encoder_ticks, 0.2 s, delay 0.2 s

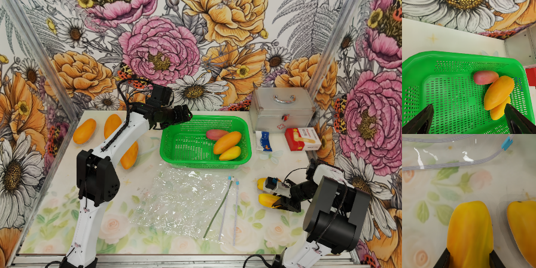R joints -27 96 55 -61 -32 -107, 245 -333 51, 11 54 -83, 97 -24 -3, 38. L joints -24 135 132 -43 9 -31, 550 18 182, 57 -44 -70, -11 -88 47, 87. Camera -136 -47 878, 65 -2 -76, -1 -100 1
1738,3143,2679,1350,1683,829,38,1769,3582,3548,1563,2154,1691,87

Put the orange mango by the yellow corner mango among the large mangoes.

1720,3179,2630,1441,1667,796,0,1714,3577,3383,1752,2226,1732,86
